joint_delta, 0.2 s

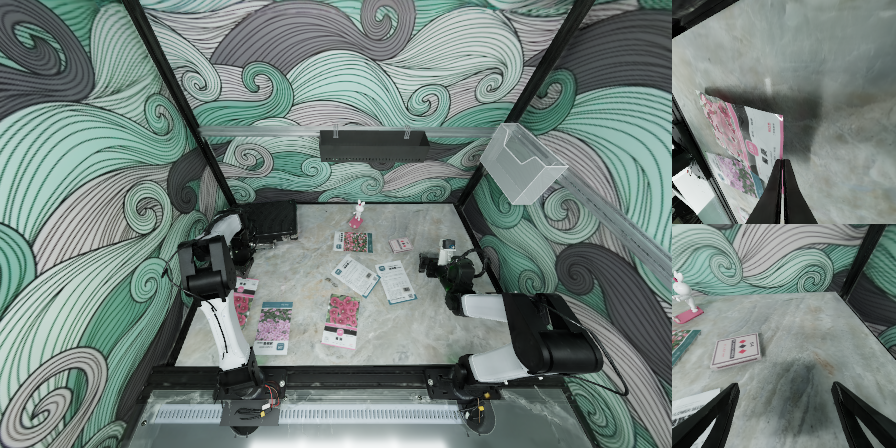R joints -1 90 22 44 1 1, 386 -314 80, 91 -4 -41, -4 -100 1, 90. L joints 12 124 97 -83 -10 -74, 323 399 53, -37 9 -93, 92 -10 -37, 1. Camera -55 60 795, 64 0 -77, 0 -100 0

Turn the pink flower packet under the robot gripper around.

L536499500466527484499
